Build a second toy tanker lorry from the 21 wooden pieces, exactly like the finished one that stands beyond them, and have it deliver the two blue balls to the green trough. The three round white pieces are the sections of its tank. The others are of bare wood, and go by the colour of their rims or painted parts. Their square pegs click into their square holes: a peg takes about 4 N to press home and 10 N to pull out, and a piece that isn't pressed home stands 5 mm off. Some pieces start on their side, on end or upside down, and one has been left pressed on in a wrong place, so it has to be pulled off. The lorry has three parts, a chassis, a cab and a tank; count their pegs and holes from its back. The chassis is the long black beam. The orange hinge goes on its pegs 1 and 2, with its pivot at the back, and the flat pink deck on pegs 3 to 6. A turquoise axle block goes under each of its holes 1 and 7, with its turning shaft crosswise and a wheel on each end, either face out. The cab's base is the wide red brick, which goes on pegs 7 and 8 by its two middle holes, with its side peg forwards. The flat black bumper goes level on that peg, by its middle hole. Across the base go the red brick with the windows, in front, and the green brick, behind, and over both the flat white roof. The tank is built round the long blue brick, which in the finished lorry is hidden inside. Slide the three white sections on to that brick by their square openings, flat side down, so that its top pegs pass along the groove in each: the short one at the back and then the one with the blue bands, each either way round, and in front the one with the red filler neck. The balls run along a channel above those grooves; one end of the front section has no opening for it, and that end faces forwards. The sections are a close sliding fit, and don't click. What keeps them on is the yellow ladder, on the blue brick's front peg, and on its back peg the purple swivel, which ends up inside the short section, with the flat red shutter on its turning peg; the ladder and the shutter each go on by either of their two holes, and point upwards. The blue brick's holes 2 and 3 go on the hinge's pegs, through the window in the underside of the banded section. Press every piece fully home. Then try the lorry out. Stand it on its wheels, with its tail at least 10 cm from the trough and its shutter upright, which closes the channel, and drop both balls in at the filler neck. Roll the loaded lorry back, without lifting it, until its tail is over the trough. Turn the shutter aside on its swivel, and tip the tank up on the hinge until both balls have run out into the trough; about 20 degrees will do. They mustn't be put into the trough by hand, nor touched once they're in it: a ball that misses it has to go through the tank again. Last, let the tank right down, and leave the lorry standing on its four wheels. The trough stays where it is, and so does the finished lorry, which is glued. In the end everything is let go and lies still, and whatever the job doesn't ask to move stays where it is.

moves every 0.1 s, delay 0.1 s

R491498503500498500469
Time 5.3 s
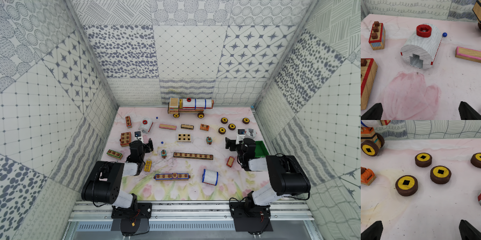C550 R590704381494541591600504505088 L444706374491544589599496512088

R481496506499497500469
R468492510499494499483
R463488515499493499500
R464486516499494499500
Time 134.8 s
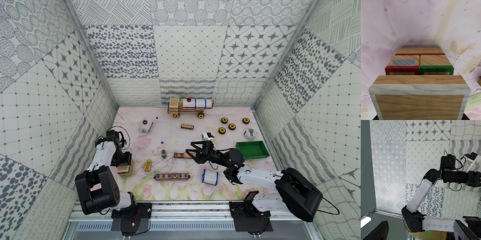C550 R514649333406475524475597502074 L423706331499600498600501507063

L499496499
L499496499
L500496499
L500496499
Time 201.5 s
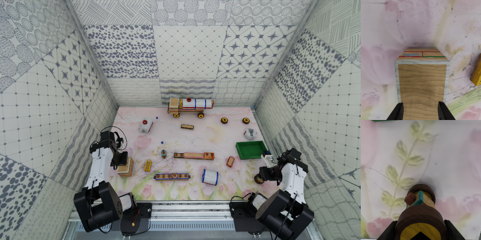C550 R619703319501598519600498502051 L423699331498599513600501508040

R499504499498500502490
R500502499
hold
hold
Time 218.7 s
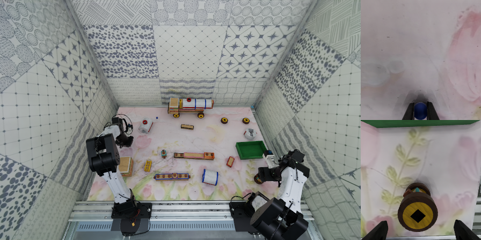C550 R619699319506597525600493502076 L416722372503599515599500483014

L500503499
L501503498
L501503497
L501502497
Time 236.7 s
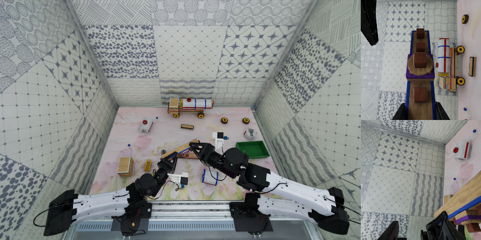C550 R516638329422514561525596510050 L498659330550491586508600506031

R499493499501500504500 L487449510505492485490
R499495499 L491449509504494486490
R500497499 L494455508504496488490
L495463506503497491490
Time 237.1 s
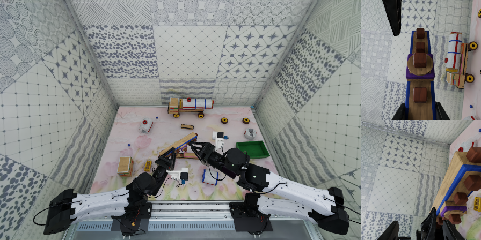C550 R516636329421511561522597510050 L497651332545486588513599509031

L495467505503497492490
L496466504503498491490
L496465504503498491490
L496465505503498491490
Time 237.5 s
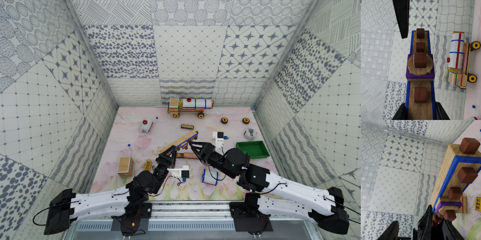C550 R516636329421511561521597511050 L497650333544487589512599508031

L495467504503498490490
L494470503503498490490
L494472502503499490490
L494472501503499490490
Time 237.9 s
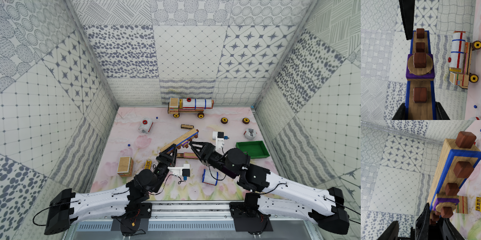C550 R516636328421510561521597511050 L498648334544488589511599508031

L494471501504499490490
L494470501504499489490
L494473501503499490490
L495480500503499492490
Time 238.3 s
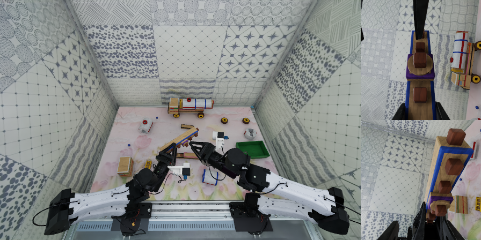C550 R516636328421510561521597511050 L497645334543485589514599509031

L496489500502500495490
L497495500
hold
hold
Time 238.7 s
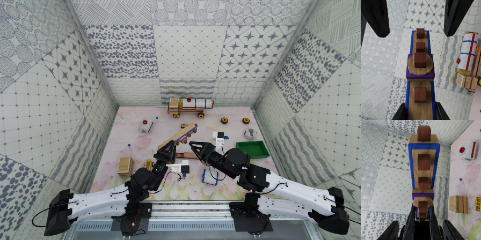C550 R516636328421510561521597511050 L496641335541480589520597512031

L502502499
L502503499
L502503500
L502503500
L501503500
L501503500
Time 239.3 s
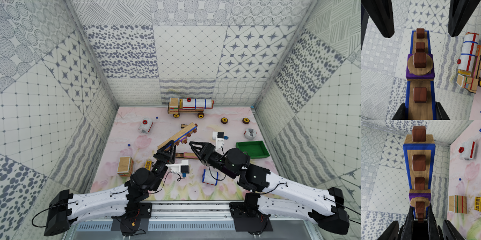C550 R516637328421511561522597510050 L496640334542480589521597512031

L501503500
L501503500
R495500505 L501503500
R490500509501501500500 L501503500
R486500513 L500502500
R484496514
R487488513503501503500
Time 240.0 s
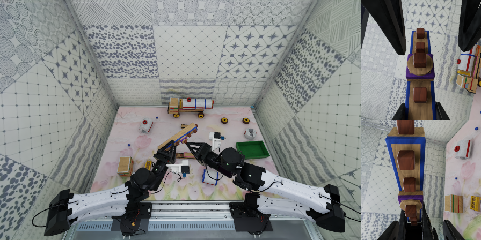C550 R513641330422515561525596509050 L496641335542481589520597512031

R491481511504501505500
R493478511504501506500
R493479511504501506500 L502501499
R492480512504501505500 L502501499
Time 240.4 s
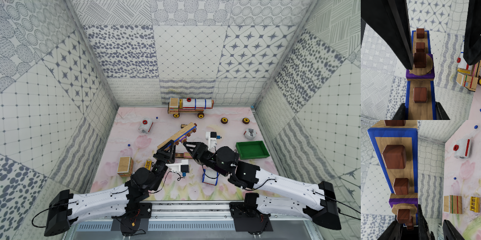C550 R510642332422516560526596508050 L496641335541481589520597512031

R492481512504501504500
R492481511504501504500
R494481510504501505500
R496480508504501505500 L502501499
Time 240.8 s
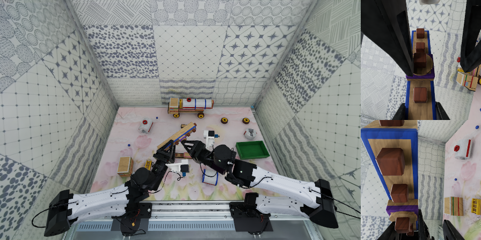C550 R508642333422516561526596508050 L495641335540481590520597512031

R497481507504501505500 L504501498
R497481507504501505500 L504501498
R498481507504501505500 L504501498
R498481507504501504500 L504501498
R498482507504501504500 L504502498
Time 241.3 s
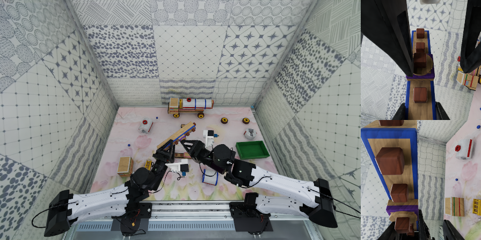C550 R507642334422515560525596509050 L495640335539480590521597512031

R499484505503501504500 L505503498
R501487505503502503500 L506505497500502503490
R503490505502502503500 L506505498499502503490
R503491505502503503500 L506506498499502503490
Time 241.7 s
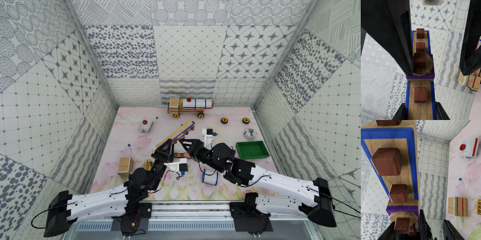C550 R506640334420513559524597511050 L494639335538478590524596513031

R503492505501503503500 L506506498499502504490
R503492505501503503500 L506506498499502504490
R503493504501503502500 L506506498499502504490
R503494504501503502500 L506506498499502504490
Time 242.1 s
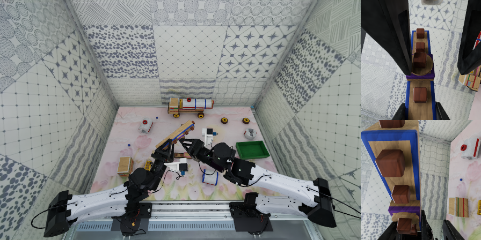C550 R506639334420513559523597511050 L494639335538479590524596513031

R503494504501502502500 L506506498500502503490
R503494504501502502500 L506505498500502503490
R503494504501502502500 L506505498500502503490
R502494503501502502500 L506505497500503503490
R502494503501502502500 L506505497500503503490
R502494503501502502500 L506505497500503503490
R502494503 L506505497500503503490
R502494503 L506505497500503503490
R502494503 L506505497500503503490
R502494503 L506505497500503503490
R501491505 L506505497500503503490
R501489507 L506505497500503503490
R500487509 L506505497500503503490
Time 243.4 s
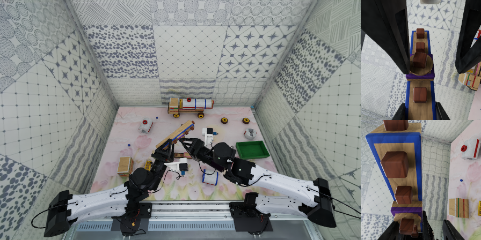C550 R506638334420512559523597511050 L493639335537478591525596513031

R501487509 L507506497500503504490
R501490508 L508507497500504505490
R501497503 L504505499500501504490
R498504493499498498500 L491502506499495501490
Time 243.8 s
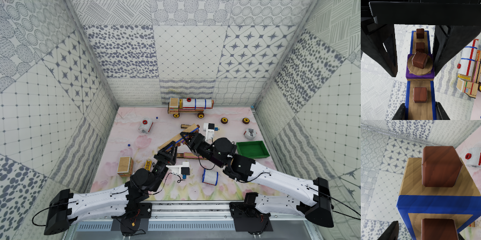C550 R507634339423509563521597512050 L498640333545479587522597512031

R497503491499497498500 L488501508498493499490
R497502490499496498500 L489501508498493499490
R497502490499496498500 L491501507498494499490
R497501491499497499500 L490500506498494499490
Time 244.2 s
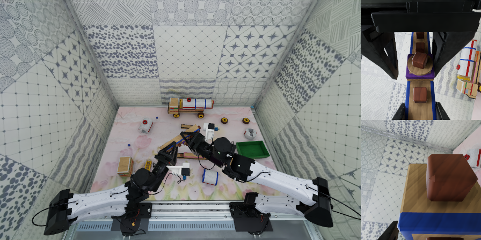C550 R507635339424510564522597511050 L499640333546480586520597512031

R498501492499497499500 L491500506499494498490
R498500492500497499500 L492500506499494499490
R498500493500497500500 L492500505499495499490
R499500494 L493498503499496498490
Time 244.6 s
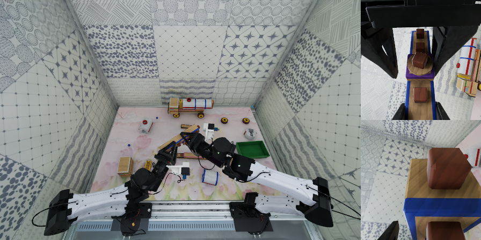C550 R507635339424511564523597511050 L498641333545480587520597512031

R500500496 L496498502
R500499496 L498499501
R500500497
hold
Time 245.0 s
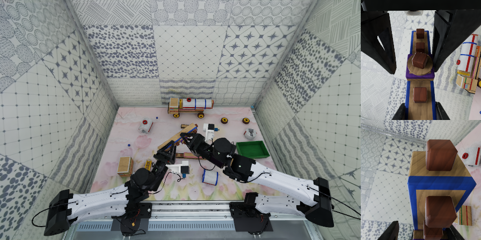C550 R507635338423511563523597511050 L496641334542480589521597512031

hold
hold
hold
R499502500
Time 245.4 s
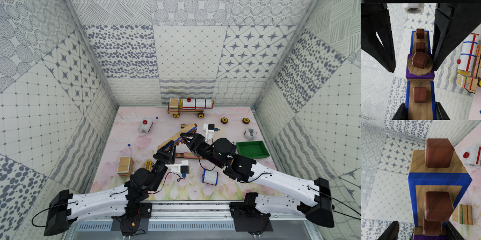C550 R507634338423511562522597511050 L496641334541480589521597512031

R499502500
hold
R499502500
hold
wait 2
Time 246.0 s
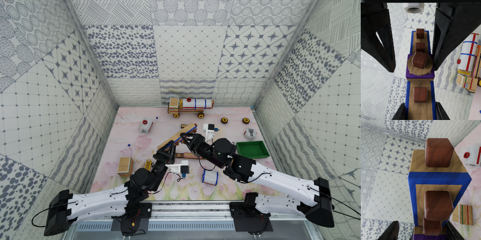C550 R507635338423510562522597512050 L496641334541480589521597512031

R500501500499500499460
R500502500499500499460
R499498500500500500468 L502503500
R499498500500500500470 L502503500
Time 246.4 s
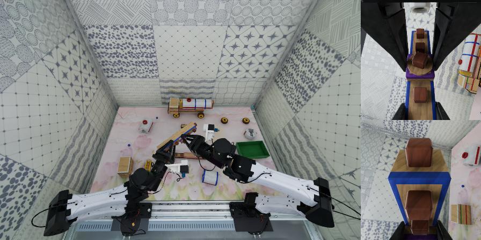C550 R507635338423511563523597511031 L495639334541479589523597512031

R499498500500500500470 L503503500
R499498500500500500470 L502503500
R499498500 L502503500
R499498500 L502503500
R499498500 L502503500
R499498500 L502503500
R499498500 L502503500
R499498500 L502503500
R499498500 L502503500
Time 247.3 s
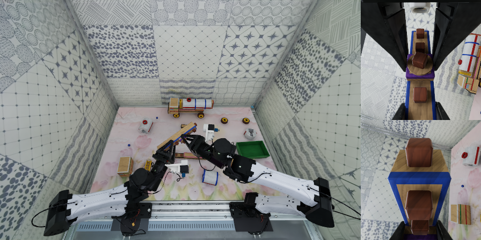C550 R507635338423512563523597511031 L495639334541479589523597512031

R499498500 L502503500
R499498500 L502503500
R499498500 L501502500
R499498500 L501502500
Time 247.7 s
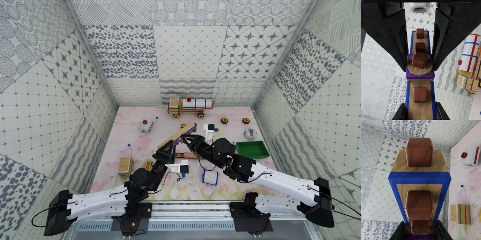C550 R507635338423512563524597511031 L495640334541479589523597512031

R499498500 L501502500
R499498500 L501503500
R499498500 L501502500
R500498500 L501502500
R500498500 L501502500
R500498499
R500500500500500500514
R500502500499500499514
R500501500499500499513
L500498499
R500501497 L499497499
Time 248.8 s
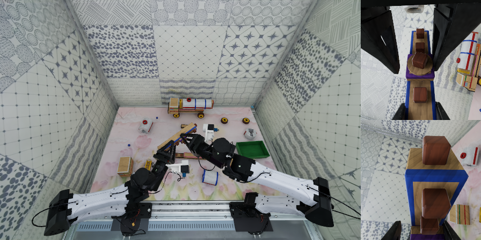C550 R507636338423513563525596510044 L496641335541481589520597512031

R499501494 L500497499
R499501493 L500497499
R499502491 L499497499
R499502491 L499498499
